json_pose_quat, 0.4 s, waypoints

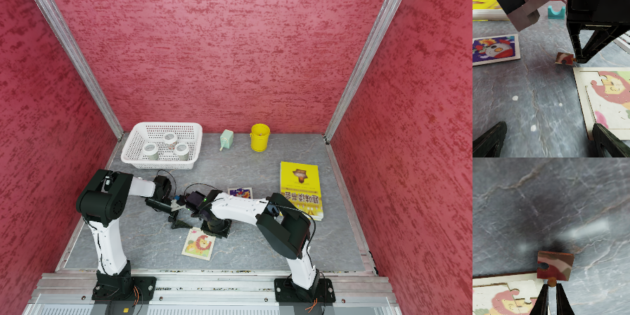R 183 -2 25, -1 -2 -100, -29 -96 3, 7. L 259 104 15, -19 -90 -40, -98 21 0, 93. Camera -118 -66 866, 63 0 -78, 1 -100 1
{"right": {"position": [0.183, -0.002, 0.025], "rotation": [0.013, 0.989, -0.147, -0.006], "gripper": 0.007}, "left": {"position": [0.259, 0.104, 0.015], "rotation": [0.426, 0.527, -0.650, 0.344], "gripper": 0.093}}

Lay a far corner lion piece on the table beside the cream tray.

{"right": {"position": [0.197, -0.013, 0.014], "rotation": [0.008, 0.996, -0.094, -0.002], "gripper": 0.001}, "left": {"position": [0.259, 0.108, 0.004], "rotation": [0.407, 0.529, -0.665, 0.335]}}
